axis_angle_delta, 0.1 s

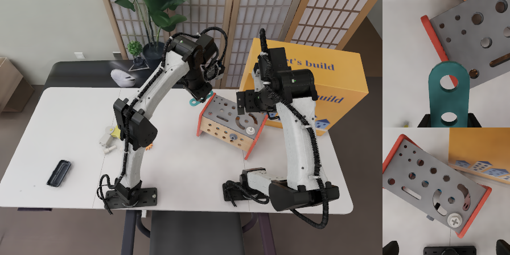R 198 -223 300, 42 -1 -91, -1 -100 1, 94. L 300 -58 235, 9 -21 -97, -85 -52 3, 34. Camera -197 3 862, 51 -3 -86, -6 -100 -1

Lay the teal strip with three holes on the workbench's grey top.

right position: 0.0 0.0 0.0
left position: 0.0 -5.6 -2.0; rotation: 0.20 -0.22 0.96 6.8; gripper: 0.0
